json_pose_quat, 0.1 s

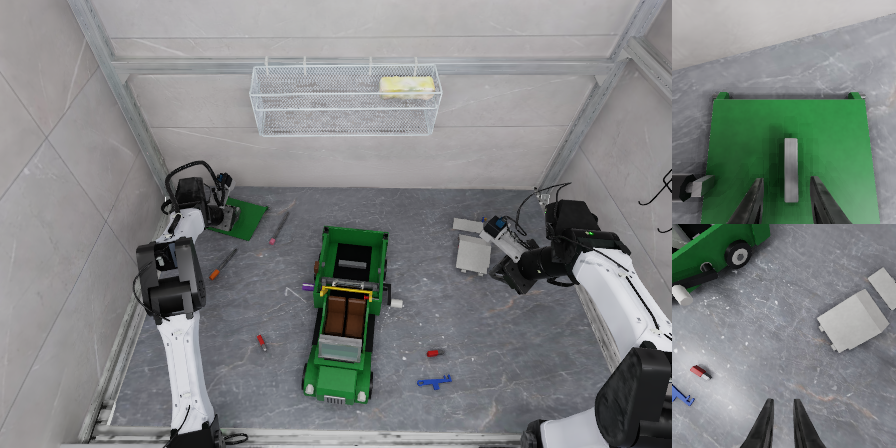R 339 -276 183, 38 35 -85, 68 -73 0, 16. L 625 372 37, 64 -22 -74, -32 -95 1, 35. Camera -111 65 899, 63 0 -78, 0 -100 0
{"right": {"position": [0.339, -0.276, 0.183], "rotation": [0.097, -0.896, -0.354, -0.252], "gripper": 0.016}, "left": {"position": [0.625, 0.372, 0.037], "rotation": [0.064, 0.920, -0.150, 0.358], "gripper": 0.035}}

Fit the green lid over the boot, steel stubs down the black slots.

{"right": {"gripper": 0.015}, "left": {"position": [0.632, 0.367, 0.037], "rotation": [0.062, 0.915, -0.157, 0.367]}}
